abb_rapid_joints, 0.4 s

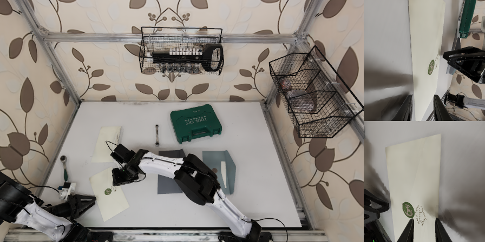R joints 60 138 109 -32 -21 39, 225 222 28, -10 58 -81, 43 -71 -56, 26. L joints 63 103 29 -60 50 52, 147 314 23, 48 -75 -46, 25 -39 89, 27. Camera -124 -58 887, 63 0 -78, 0 -100 0
T_ROB_R: MoveAbsJ [60.5,138.2,108.7,-31.8,-21.0,39.2], vmax, fine, tool0;
T_ROB_R: g_MoveTo 25.8;
T_ROB_L: MoveAbsJ [62.6,103.4,28.8,-60.4,49.7,51.6], vmax, fine, tool0;
T_ROB_L: g_MoveTo 26.5;

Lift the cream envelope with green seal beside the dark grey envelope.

T_ROB_R: MoveAbsJ [61.0,139.6,109.8,-32.3,-21.2,38.8], vmax, fine, tool0;
T_ROB_R: g_MoveTo 25.7;
T_ROB_L: MoveAbsJ [62.5,104.5,28.8,-59.8,48.9,51.5], vmax, fine, tool0;
